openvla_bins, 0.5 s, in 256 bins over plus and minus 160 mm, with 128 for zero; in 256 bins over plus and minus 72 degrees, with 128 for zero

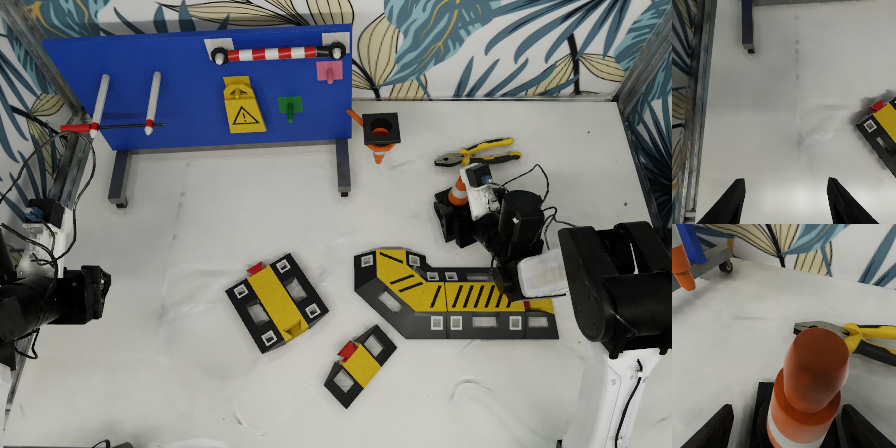R 227 -45 970, -37 -52 77, 91 -37 18, 76. L -342 77 699, 3 -11 99, 100 0 -3, 57. Camera 861, -2 -48 -88

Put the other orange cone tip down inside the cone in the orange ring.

128 128 128 129 128 128 156 128 128 128 128 128 128 164
